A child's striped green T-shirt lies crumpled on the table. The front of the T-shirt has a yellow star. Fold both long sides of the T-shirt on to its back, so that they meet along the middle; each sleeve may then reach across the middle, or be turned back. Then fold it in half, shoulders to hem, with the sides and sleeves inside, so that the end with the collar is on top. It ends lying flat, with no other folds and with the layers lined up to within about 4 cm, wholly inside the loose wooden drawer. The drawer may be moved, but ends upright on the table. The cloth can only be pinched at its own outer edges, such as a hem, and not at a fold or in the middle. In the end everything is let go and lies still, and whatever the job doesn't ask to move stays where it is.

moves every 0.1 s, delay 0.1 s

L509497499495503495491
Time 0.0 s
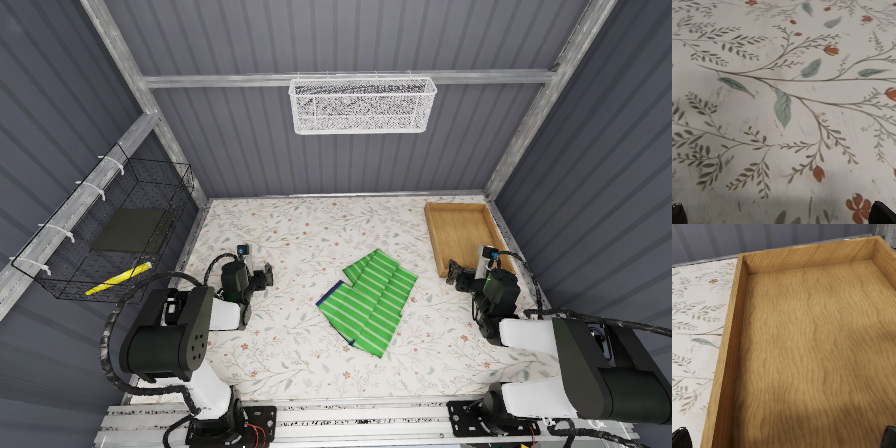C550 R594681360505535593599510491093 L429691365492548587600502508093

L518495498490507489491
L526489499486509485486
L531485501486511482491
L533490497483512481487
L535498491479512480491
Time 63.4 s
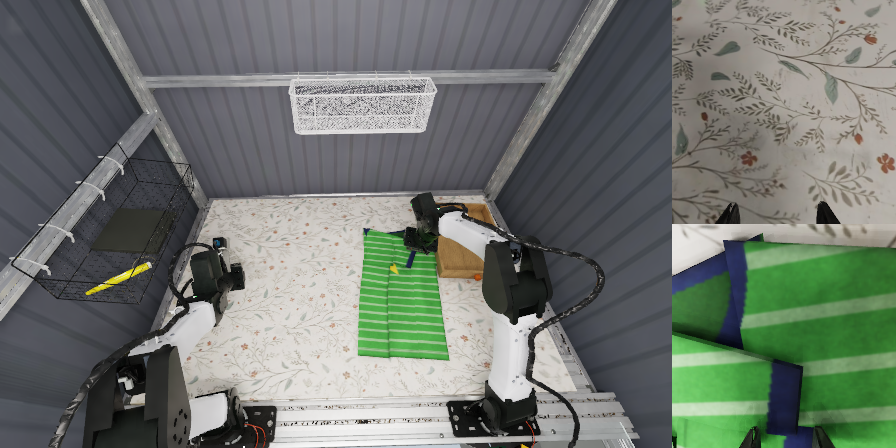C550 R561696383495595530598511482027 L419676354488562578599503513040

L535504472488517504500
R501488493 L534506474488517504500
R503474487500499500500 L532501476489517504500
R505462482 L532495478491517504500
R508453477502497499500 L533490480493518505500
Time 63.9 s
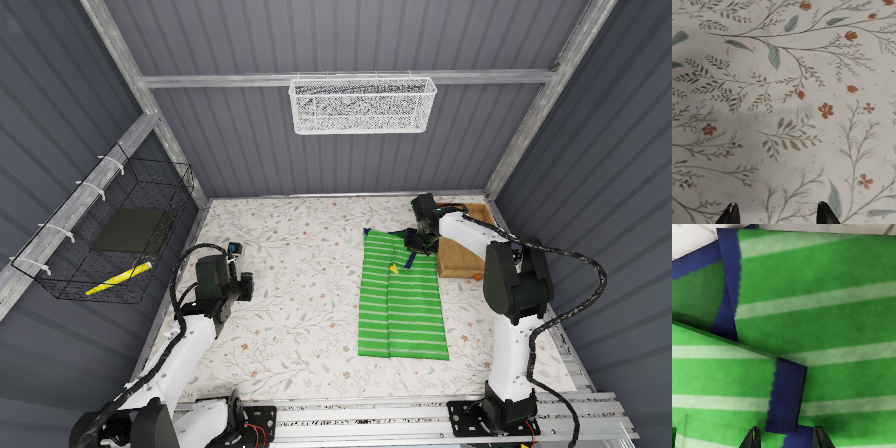C550 R562696381496596527598510481027 L431674345499568573599508493040

R510445477506495499500 L533489480493518505500
R512444476507494499500 L532490480493518505500
R514447475508493499505 L531491479493518505500
R516453474508493499505 L531492478493518505500
R517458472507493498500 L531493478493518505500
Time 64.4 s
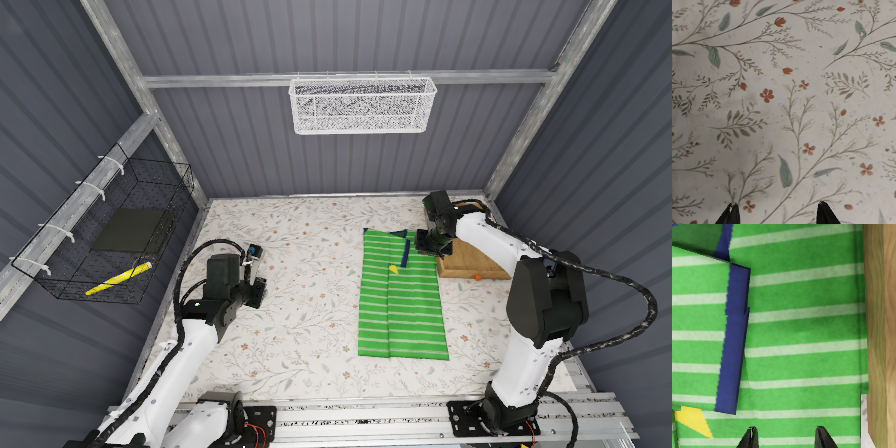C550 R566682369496596528599508486030 L444670340511573568595513471040

R517464470508492498500 L531494478493518505500
R518470469509491498500 L531495478493518505500
R519475467509491498500 L530495478493517505500
R519480471510491498506 L530496478493517505500
R518485473511490498506 L529497479493517506500
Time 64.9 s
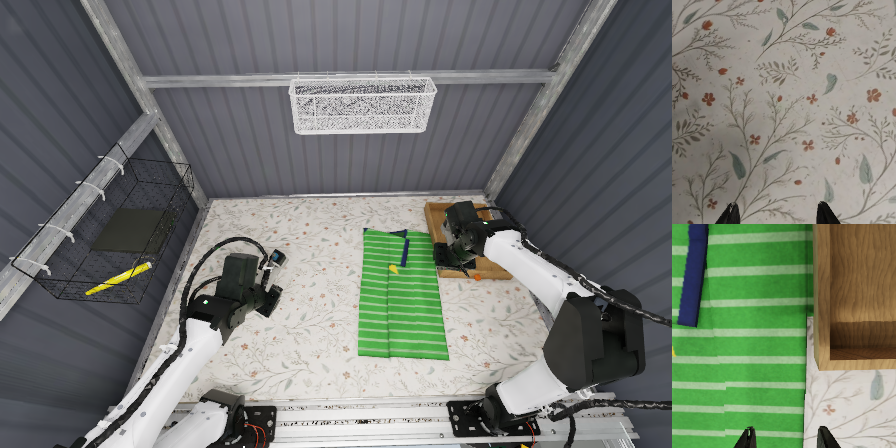C550 R574675353497595530600505494032 L456667333521578559585515450040

R517489475512489498500 L527499479493516506500
R516493477512489498500 L527501479493516506500
R516496480513488499500 L526502479493516506500
R515498482514488499500 L526502479493516507500
R508494494512490500500 L529504478493518507500
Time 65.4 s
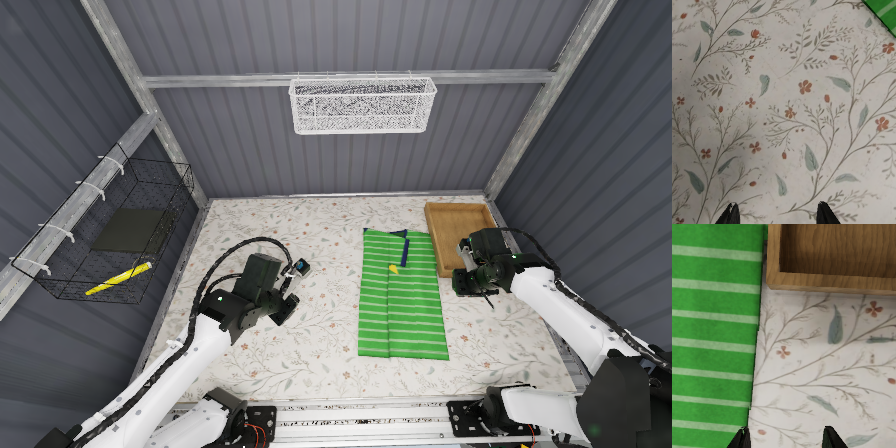C550 R584679337499594533600500503036 L469666326529582548571515431040

R499487506511492501500 L533506476493519508500
R494483516510493502500 L524506480494515507500
R494485515509495502500 L525508480494515507500
R494485514509496503500 L526509480494517507500
R494485513508497503500 L524508482494515506500
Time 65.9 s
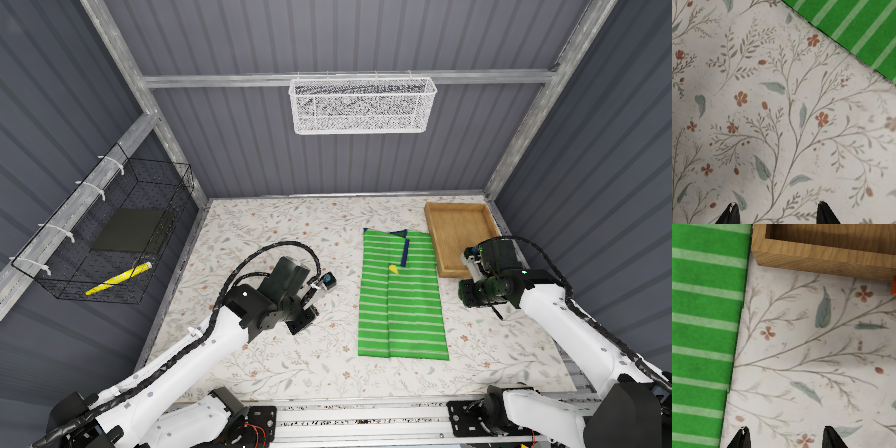C550 R586680334498593536600498509036 L482669319533587536553514416040

R495486511507498502500 L526510481494516506500
R497488509506499502500 L528511479494517506500
R498490507505500501500 L527511480494516505500
R499493506503500501500 L528514478494517506500
R500496503 L529515479494518505500
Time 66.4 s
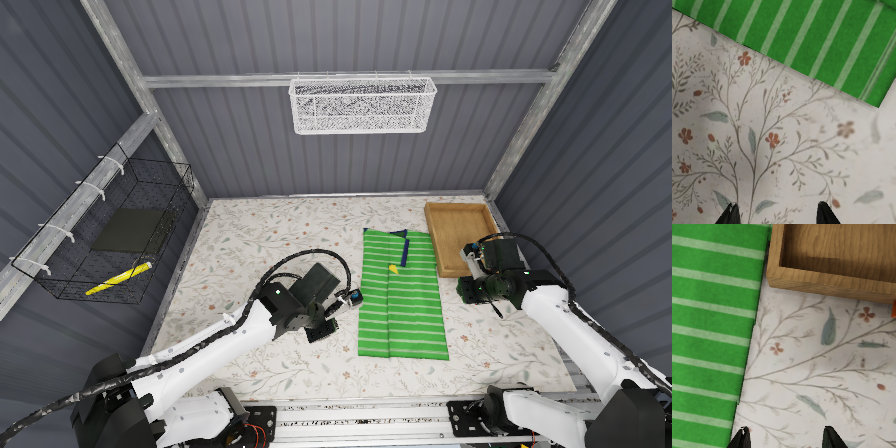C550 R585677336495591542599500511036 L494673313533591524534512407040

R500498502 L528514480494517505500
L530516480494517505500
L530515481495517504500
R501502499 L530514481495517504500
R501502499 L520509486496512502500
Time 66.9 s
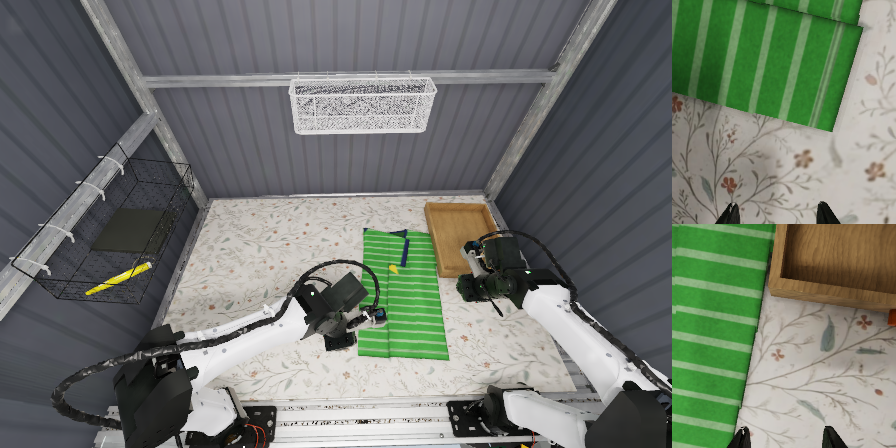C550 R584676337495590543599500511036 L505680307530595511513508401040

R501502499 L517507488496510502500
R501502499 L514506488496509502500
R501502499 L515507488496510502500
L513508487496509503500
L510507488496508502500
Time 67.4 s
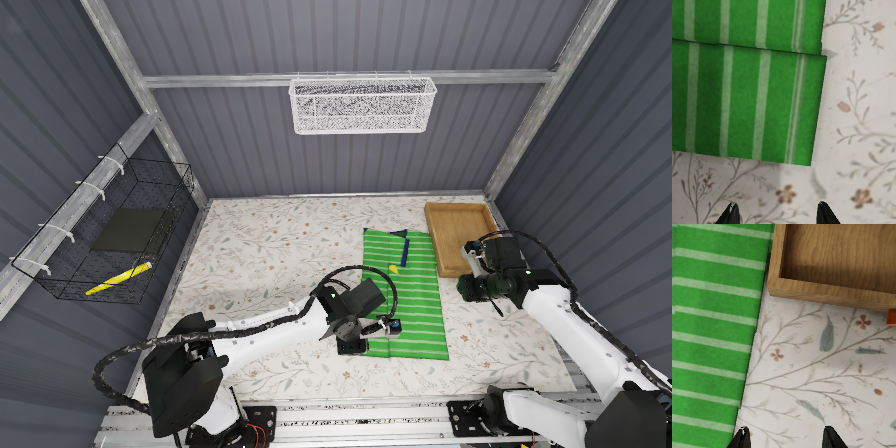C550 R585676337495590543599500511036 L512684304529596505502505400040

L509505489497507502500
L507505489497507502500
L508505489497506502500
L508505490496506502500
L506504491496505502500
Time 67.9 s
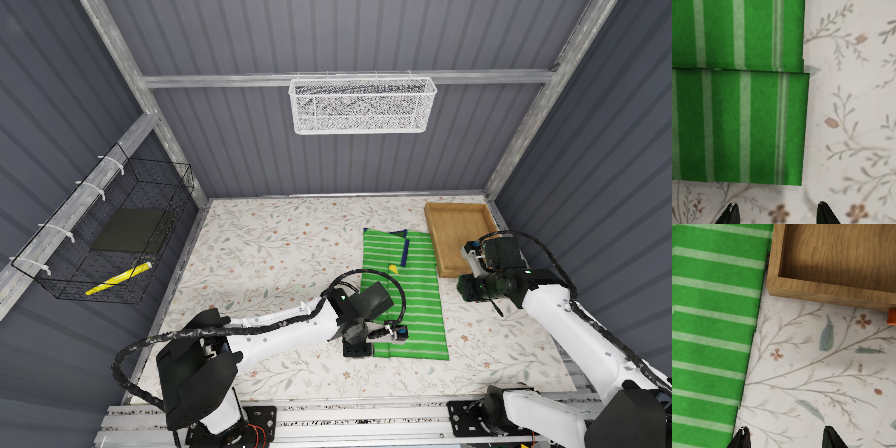C550 R585676337495590543599500511036 L516686302528596502496504400040

L503503492497504502500
L500502491497504502500
L499502492497503502500
L499501492497503502500
L499502492497503502500
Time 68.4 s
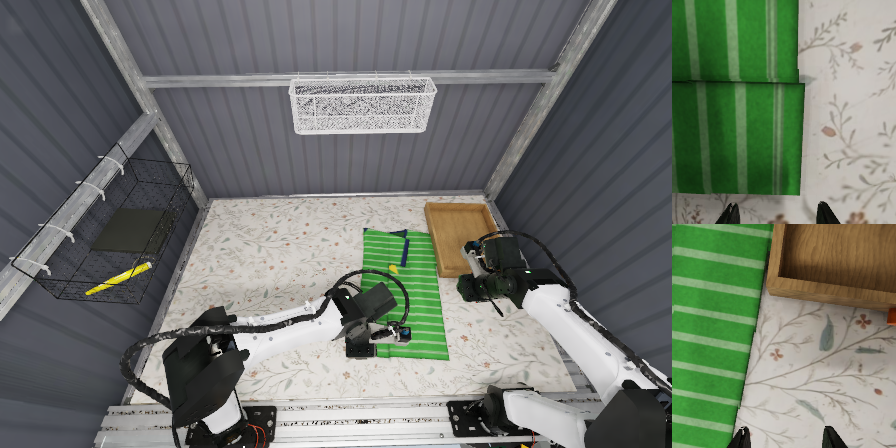C550 R585676337495590543599500511036 L517686302528596501494503400040

L498502493497502502500
L497502494498501502500
L497501496
L498501498
hold
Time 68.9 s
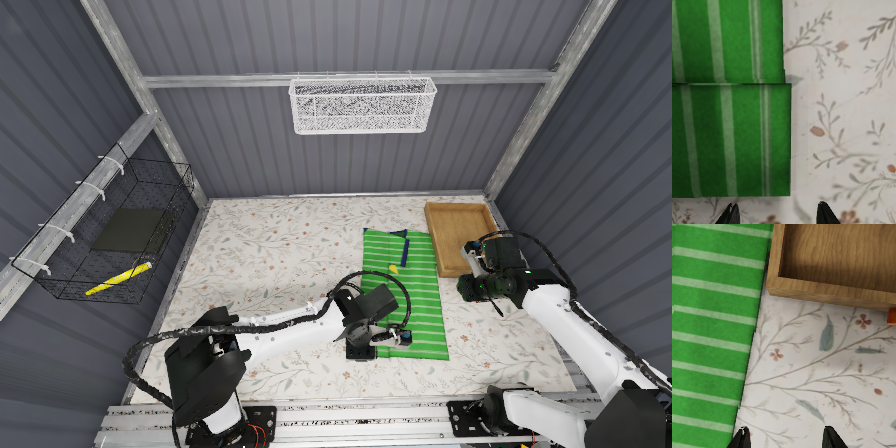C550 R585676337495590543599500511036 L517686300527596499492501400040

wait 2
L500508500
L501515500
L502520499
L501520499
L502518499
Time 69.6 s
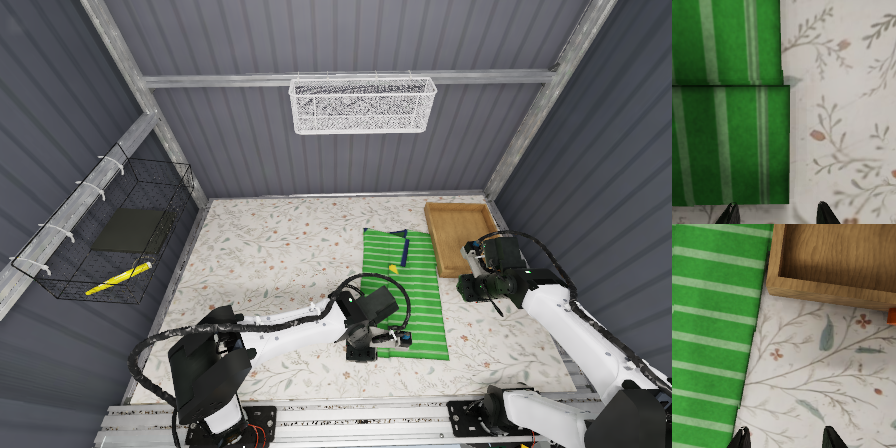C550 R585676337495590543599500511036 L517689300526596498491500400040

L503514500
L502514500
L501515500
L501515500
L501515500
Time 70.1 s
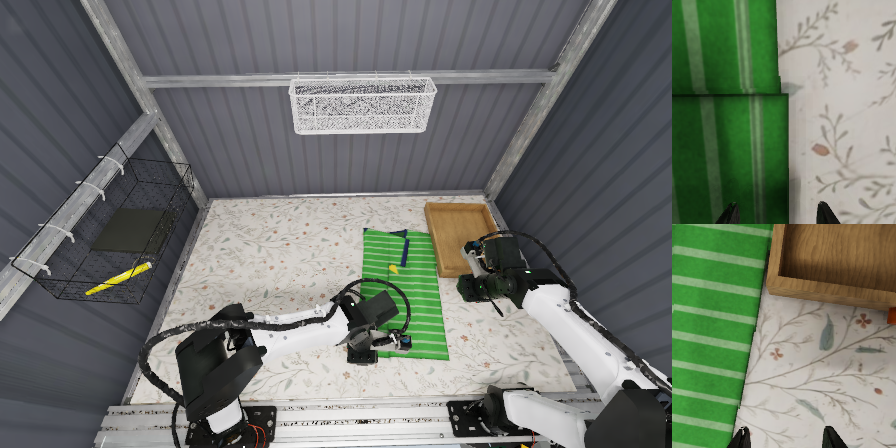C550 R585676337495590543599500511036 L518693300527596498491501400040

L500512500
L500509500
L499506500
L499506499
L498506499
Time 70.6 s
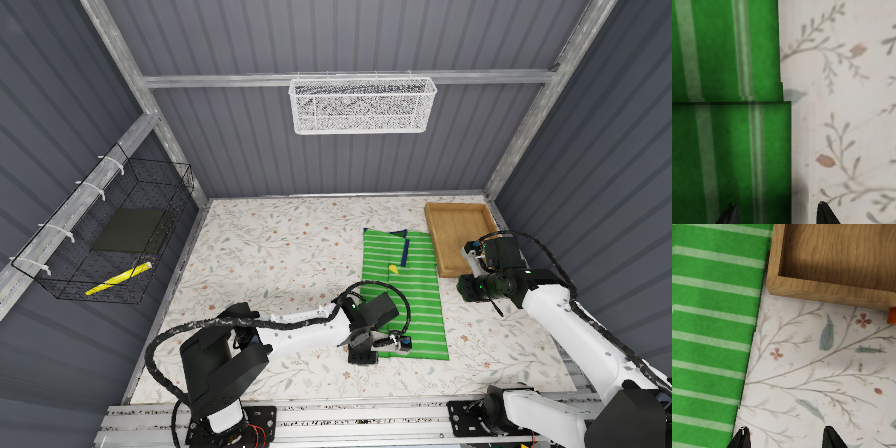C550 R585676337495590543599500511036 L519695300527596498491501400040

L498506499
L498505499
L499503500
hold
hold
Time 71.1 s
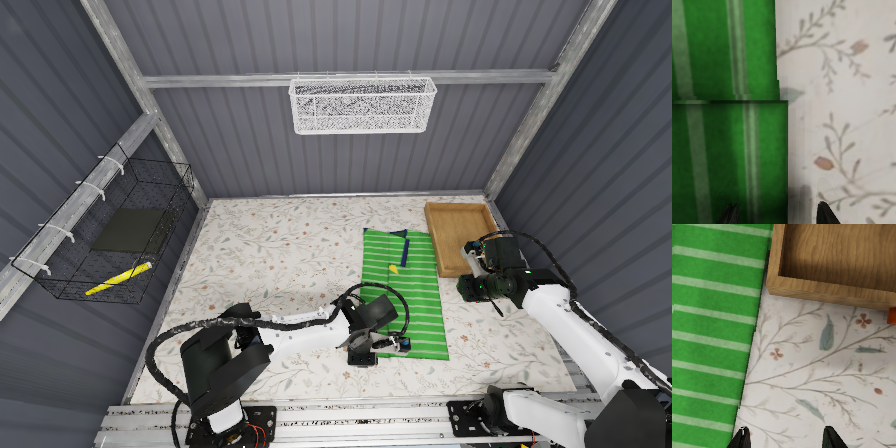C550 R585676337495590543599500511036 L518697300527596498492501400040

hold
hold
hold
L499500501500500501460
L499500501500500501460
L500500501500500501484
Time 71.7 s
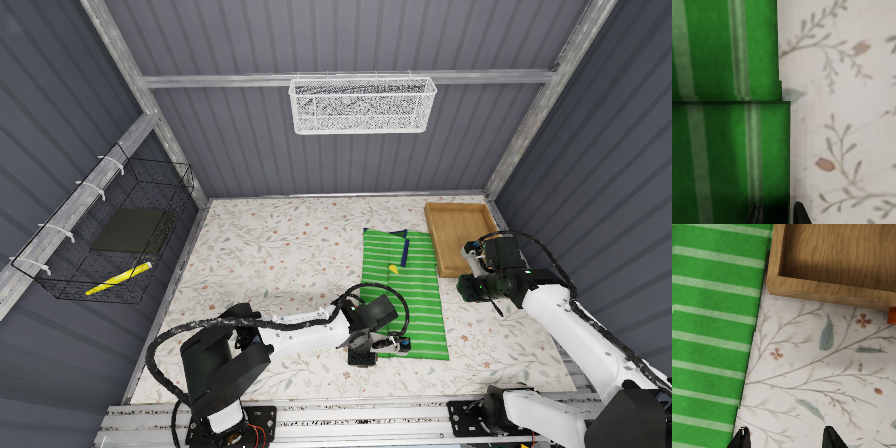C550 R585676337495590543599500511036 L518697300527596498492501400014

L500499500500500501490
L500499500500500501490
L500499500500500500490
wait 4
L500480501500499492490
L500461502500499484490
L497441506504497478490
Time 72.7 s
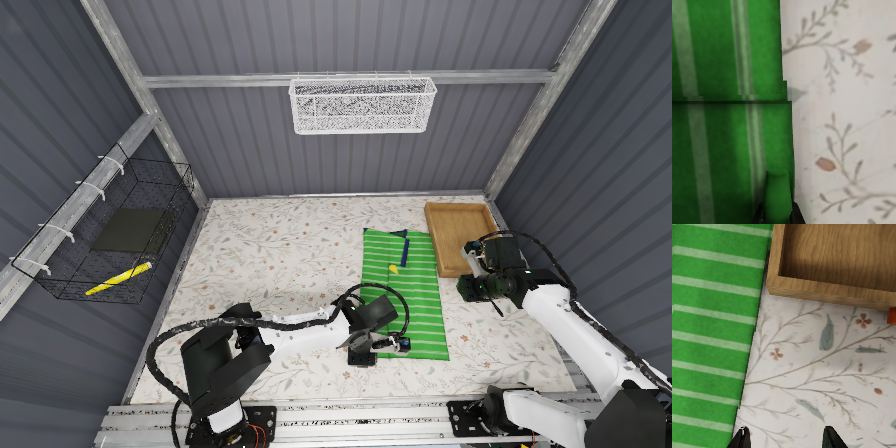C550 R585676337495590543599500511036 L518696300528596499492501400012

L494429512508495474490
L492429517512494475490
L491435519514493477490
L490439522517492481490
L489438525519490482490
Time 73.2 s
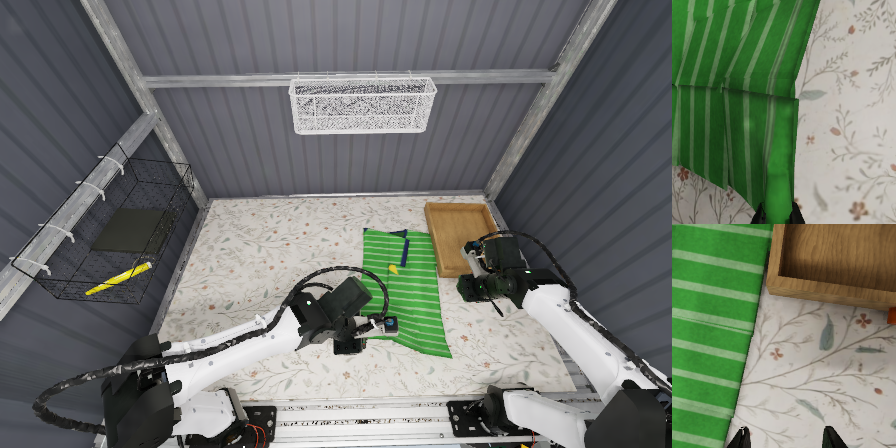C550 R585676337495590543599500511036 L514671304552585513501514401012

L487436530522489485490
L486435533524487486490
L485433535526486488490
L486427537527485489490
L485422539529485490490
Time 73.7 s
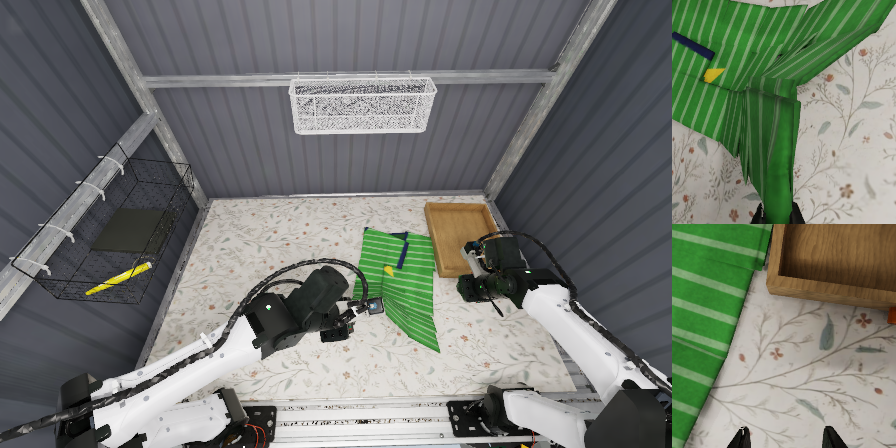C550 R585677337495590543599500511036 L507652312557572538517535408012

L482420539529484491490
L479421539530484492490
L477419539530483493490
L482435529524487493490
L482431530525487493490
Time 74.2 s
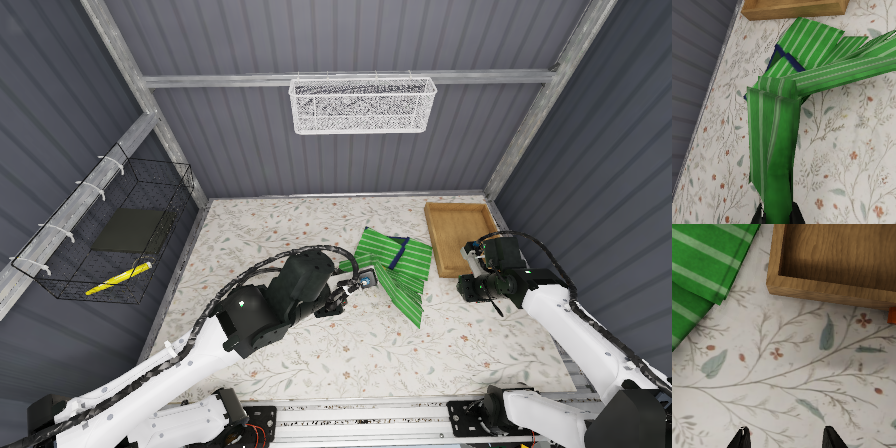C550 R585677337495590542599500511036 L502631324551556565532558425012

L479426532526486493490
L483432527523489492490
L482425530526488492490
L480423533527486493490
L484433528523488493490
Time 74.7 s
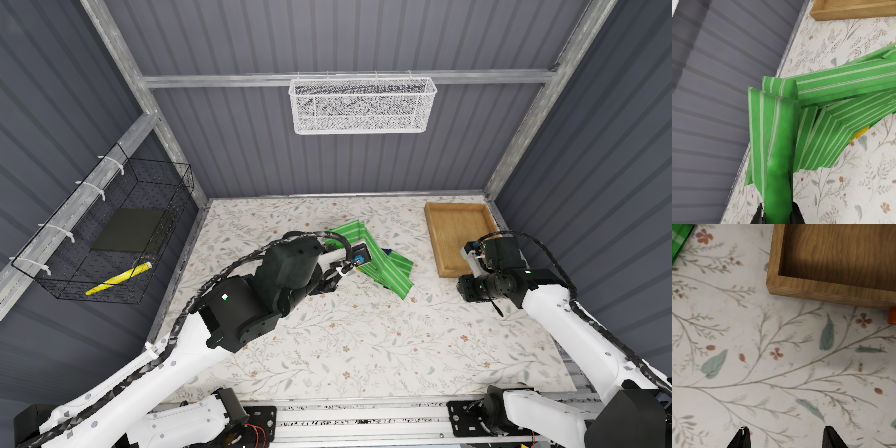C550 R585677337495590542599500511036 L496617332542543580539571441012

L481425530526487492490
L477420532528487493490
L480430526524489493490
L477423528527488493490
L474418529529488493490
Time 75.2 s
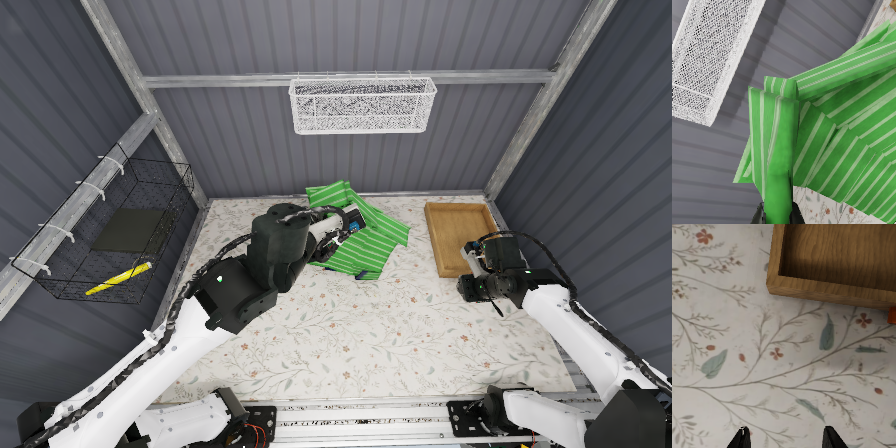C550 R585677337495590542599500511036 L490602343529528591543582461012

L478427525526490493490
L474421526528489493490
L472415527530489494490
L475424521527490493490
L471420523529489493490
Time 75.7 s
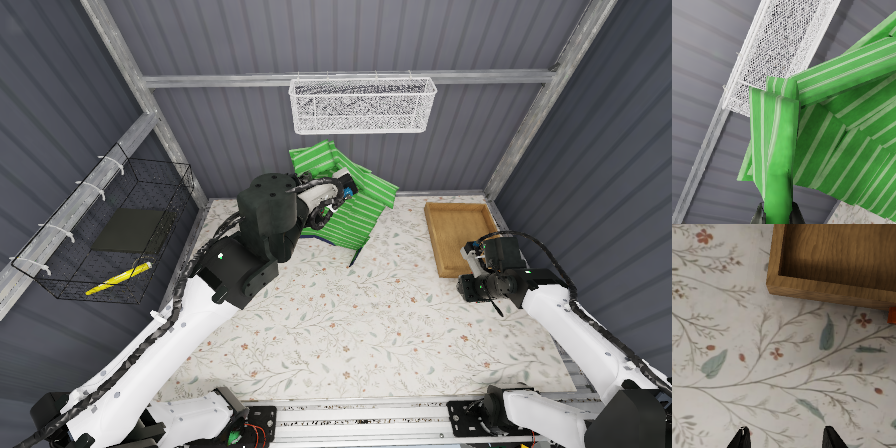C550 R585677337495590542599500511036 L483587356517510598543588483012

L469417524531489494490
L472425519528491494490
L473430516527493494490
L474435512526495495490
L470432518527494494490
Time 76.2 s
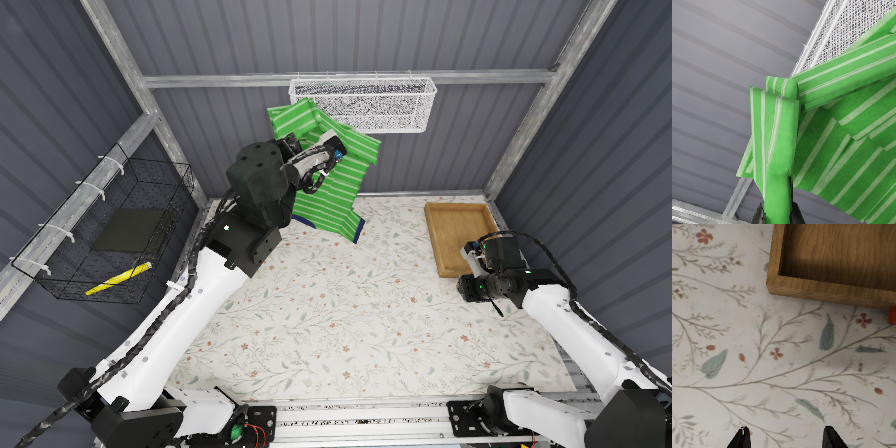C550 R585677337495590542599500511036 L475575368505494600542591503012

L475439510524496494490
L477445510523497495490
L475448512523498496490
L471448516524498496490
L476452511522498496490
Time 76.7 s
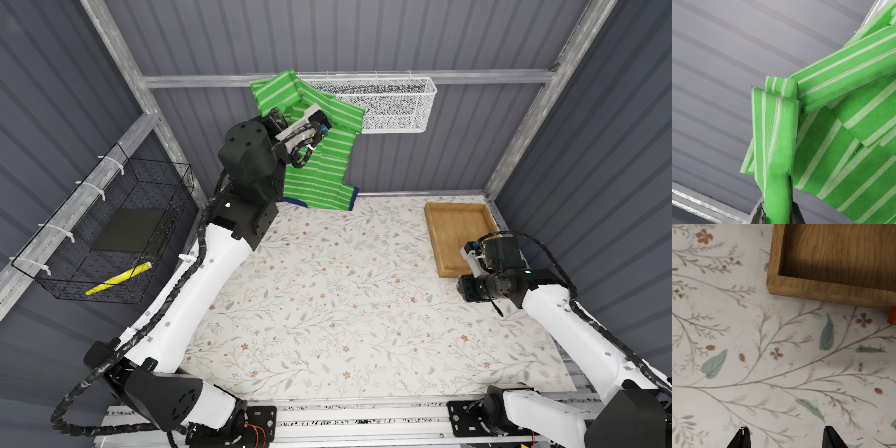C550 R585677337495590542599500511036 L466569381497483598540590517012

L481454505521500496490
L484453500520501496490
L482452498520501496490
L483453497520500496490
L486456495519501497490
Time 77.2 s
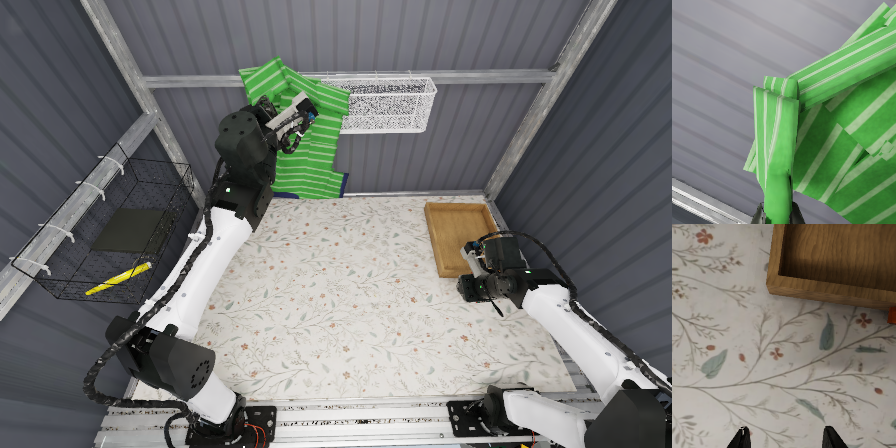C550 R585677337495590542599500511036 L460568390494477597540589523012

L489457493518501497490
L488458491517501497490
L488457490518500497490
L488457490518500497490
L488458490517500497490
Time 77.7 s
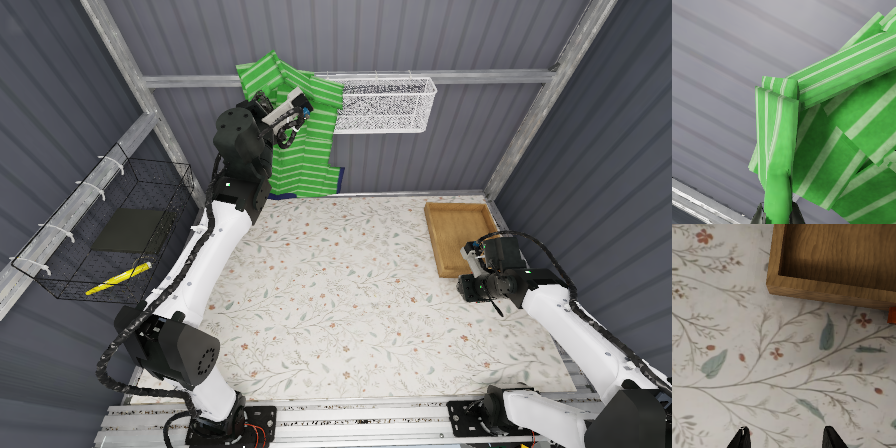C550 R585677337495590542599500511036 L458567394494475597539588526012

L490459488516500497490
L491459485516501497490
L492460484516501497490
L492460483516501497490
L492460483516501497490
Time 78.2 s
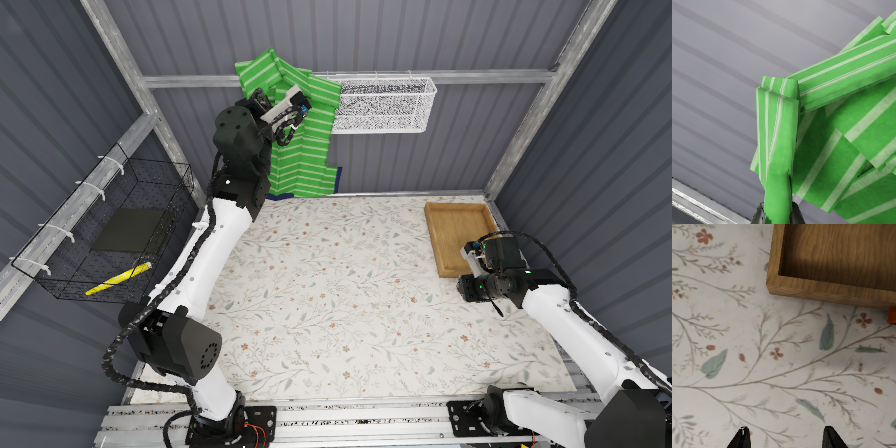C550 R585677337495590542599500511036 L457567396494474596539588527012

L492461483515500497490
L493463484514500497490
L495468485513500497490
L497475487510500498490
L498483490507500499490
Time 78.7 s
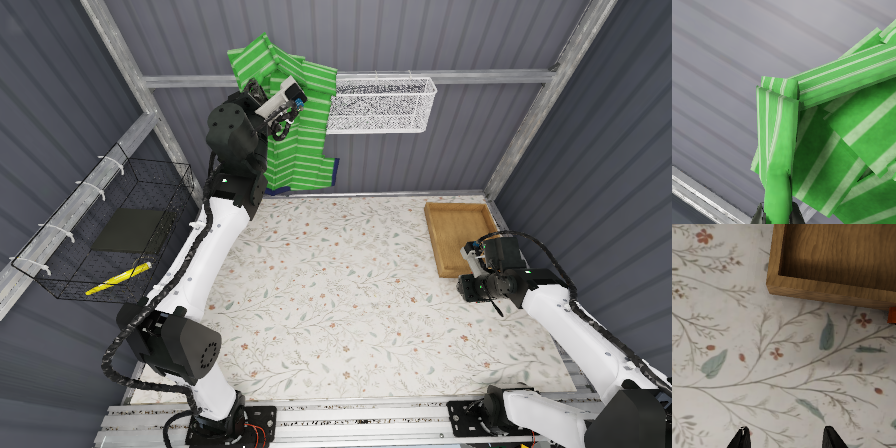C550 R585677337495590542599500511036 L455560394493465594541584534012

L498489493504500499490
L498493494
L499496496
L499497497
hold
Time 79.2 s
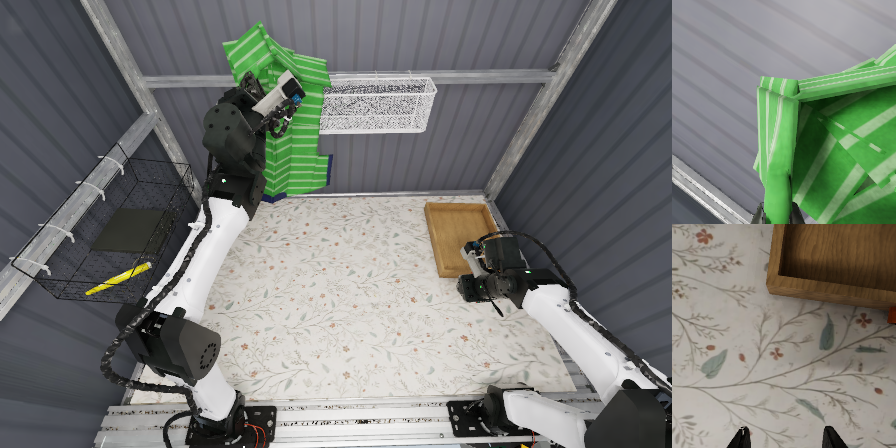C550 R585677337495590542599500511036 L455557392493460592542582539012

hold
L500502501
L500502501
L500502501
L500502501
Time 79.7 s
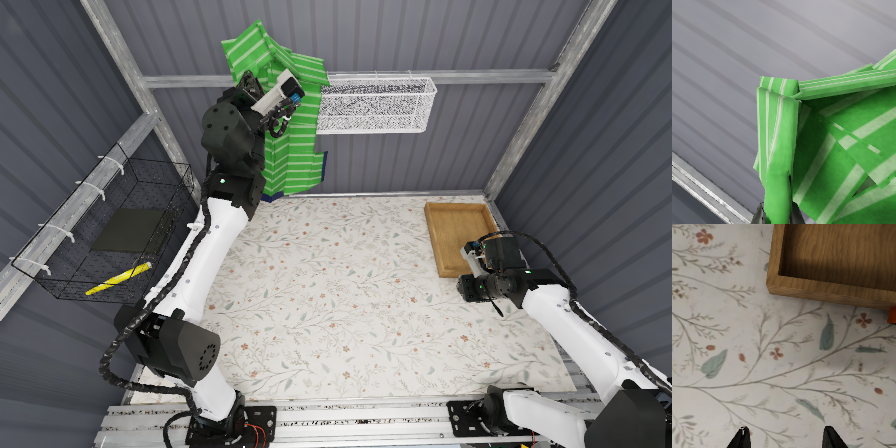C550 R585677337495590542599500511036 L455556392493460591542582539012

L500502501
L500502501
L500502501
L500502501
L500502501
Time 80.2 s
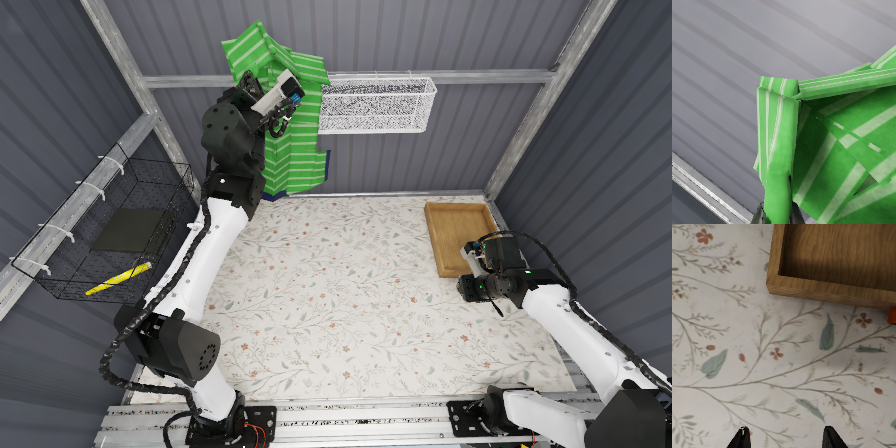C550 R585677337495590542599500511036 L455556392493460592542582539012

hold
hold
hold
hold
hold
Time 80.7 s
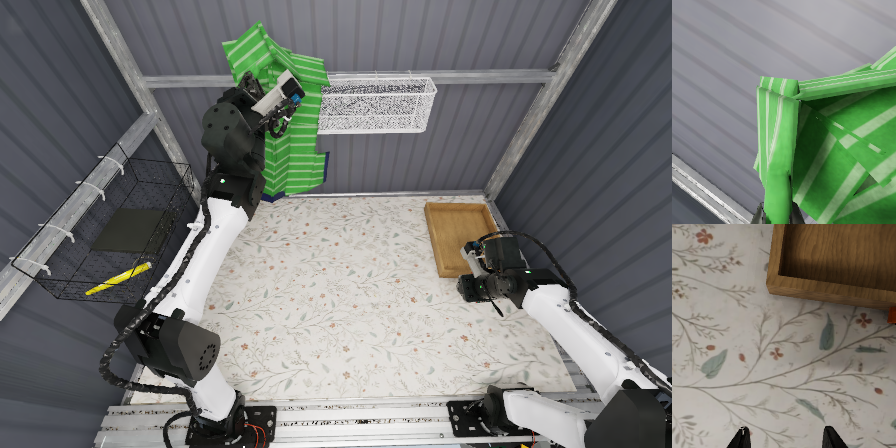C550 R585677337495590542599500511036 L455557392493461592542582538012

hold
hold
hold
hold
hold
hold
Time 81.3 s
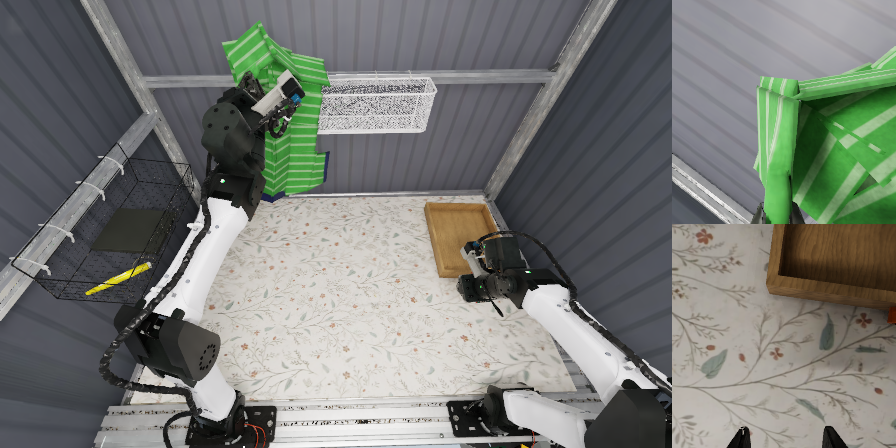C550 R585677337495590542599500511036 L455557392493461592542582538012

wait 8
L500502494497497507490
L501505488494494513490
L501507483491491519490
L503511482490490522490
L504517485488489524490
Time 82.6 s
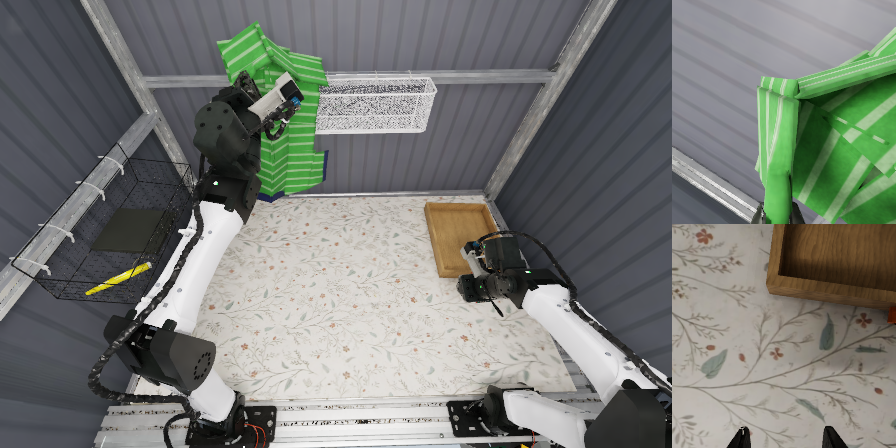C550 R585677337495590542599500511036 L453555387492462592531587538012

L507524489486489525490
L509530491483489525490
L508532491482488525490
L509536488481487523490
L509540486481486521490
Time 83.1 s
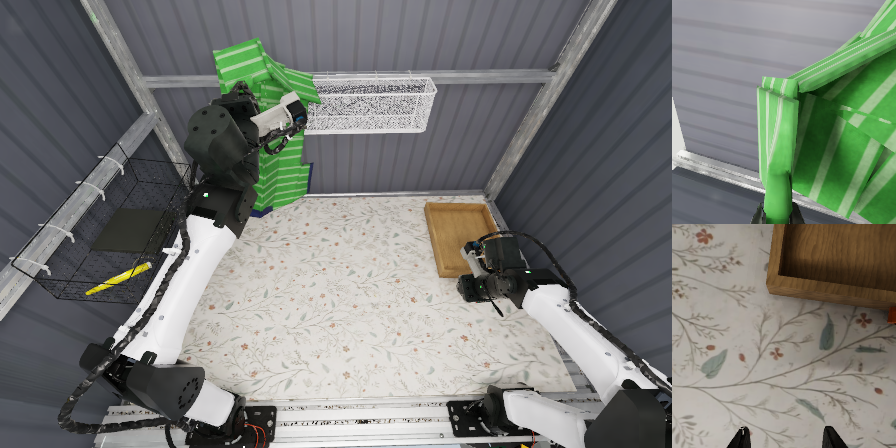C550 R585677337495590542599500511036 L454557379488471595502596529012

L510549487480485515490
L510555488479483510490
L508549493482485506490
L507551492483486502490
L506552489484487498490
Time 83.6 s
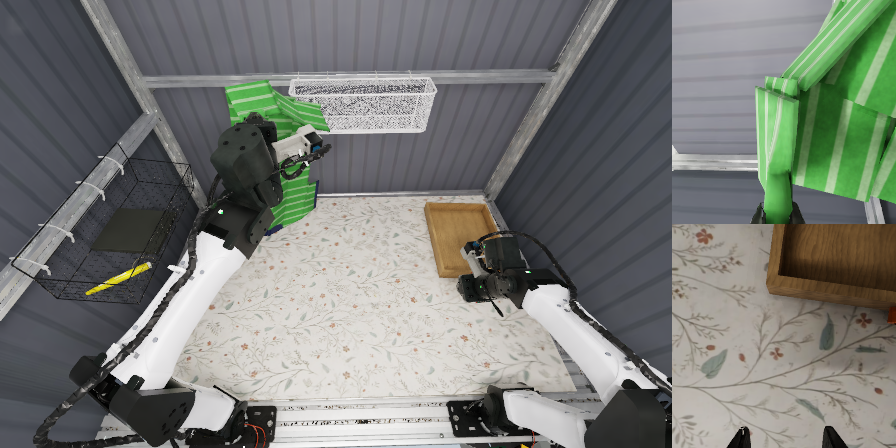C550 R585677337495590542599500511036 L458569373476488596487599510012

L508554487484488496490
L510554483485489493490
L509554481486490490490
L509555478486491489490
L510555475486492489490
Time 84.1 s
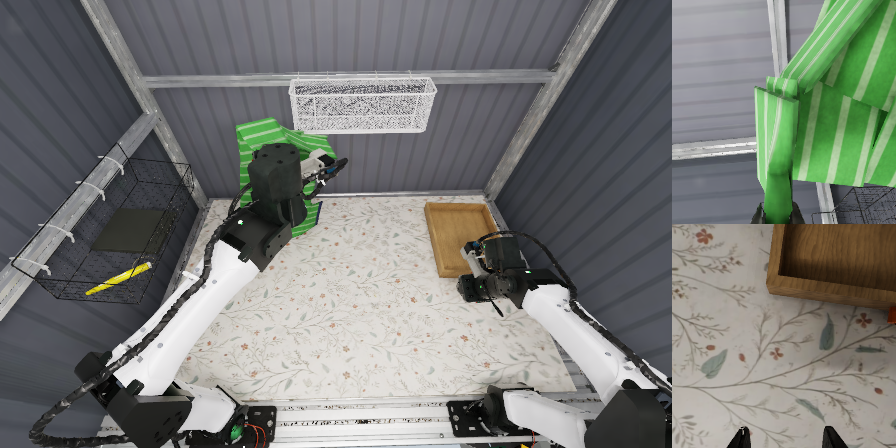C550 R585677337495590542599500511036 L462584367466505594495600493012

L511556474485493489490
L512557472485493489490
L507546480488494493490
L508542478488495493490
L510542476488495493490
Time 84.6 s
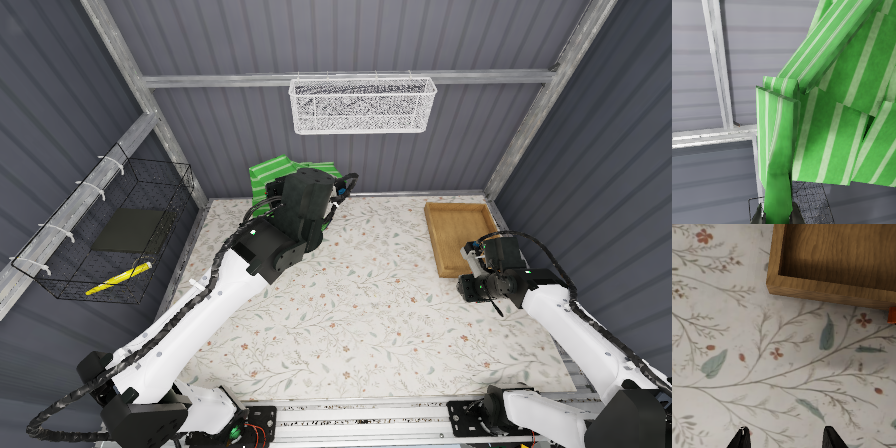C550 R585677337495590542599500511036 L467598358464523591511597480012

L515545472487496492490
L512538479489496496490
L512542480488496497490
L514544478487496497490
L519548473486498496490
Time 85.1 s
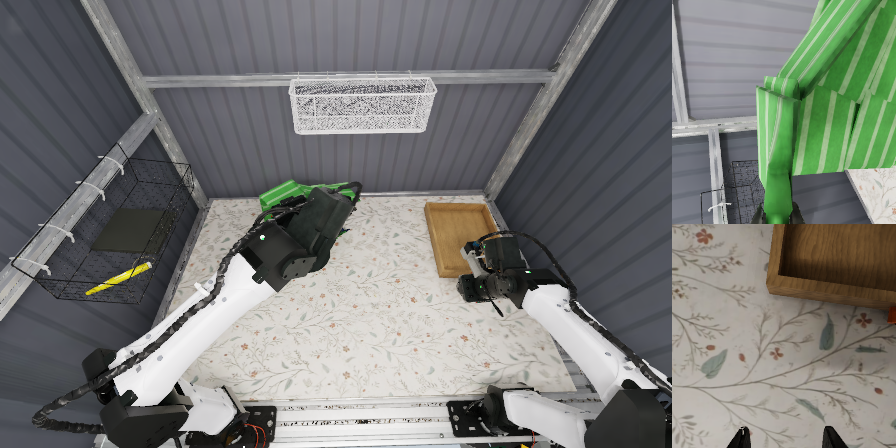C550 R585677337495590542599500511036 L472608349467536587526592471012

L514540479488498498490
L513541479488498499490
L514543477487498499490
L518548473486498498490
L514542478488499501490
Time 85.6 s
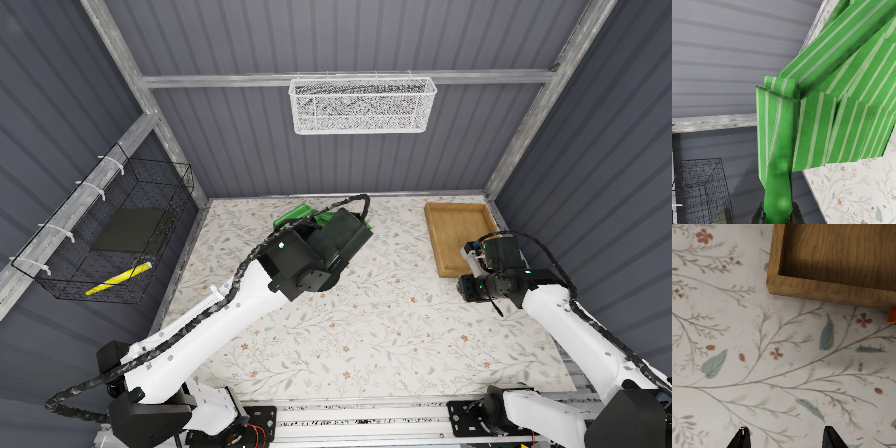C550 R585677337495590542599500511036 L479617341473548583537585463012

L512544477487498502490
L513548475486498503490
L517553471485499502490
L512546476487500505490
L509545476487499505490
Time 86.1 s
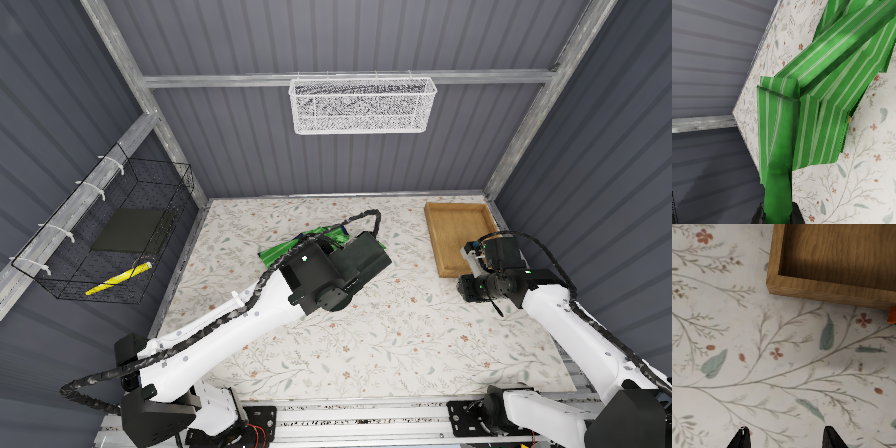C550 R585677337495590542599500511036 L486627333479560578546576454012

L510545474487499504490
L515551470486500503490
L509544476488500506490
L509544476488499505490
L510545475488499504490
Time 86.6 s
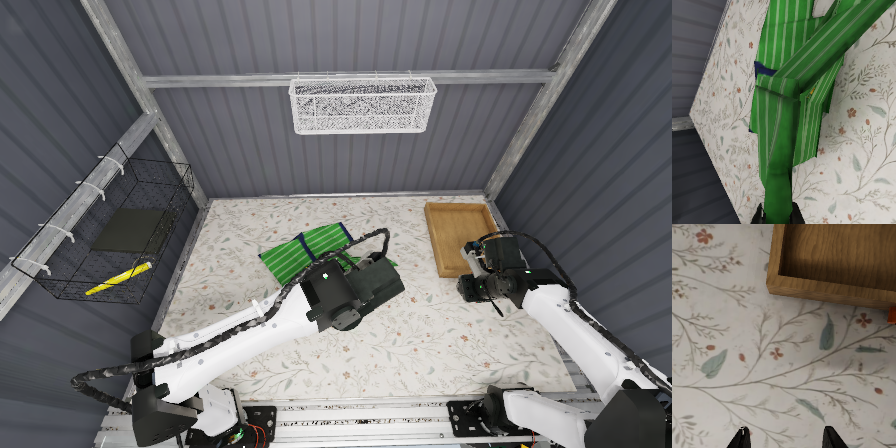C550 R585677337495590542599500511036 L493637325485569571551567446012

L513551470487500503490
L509544476489500505490
L509544477489500504490
L510545476489500503490
L513552471488501503490
